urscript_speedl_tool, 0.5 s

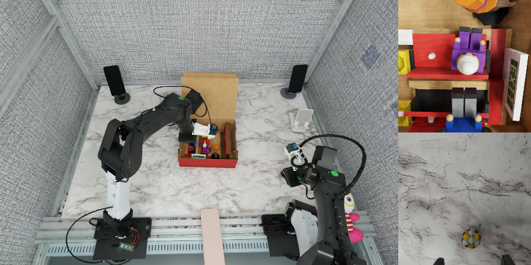R 345 786 330, -14 86 48, 96 0 28, 40. L -29 770 463, 20 98 -1, -7 1 -100, 25. Camera 856, 0 84 55, 100 0 0

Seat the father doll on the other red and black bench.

speedl(in_tool([0.000, 0.000, 0.000, 0.00, 0.00, 0.00]), a=5) # right
rq_move(149) # right
speedl(in_tool([0.003, 0.001, 0.002, 0.00, 0.00, 0.00]), a=5) # left
rq_move(217) # left
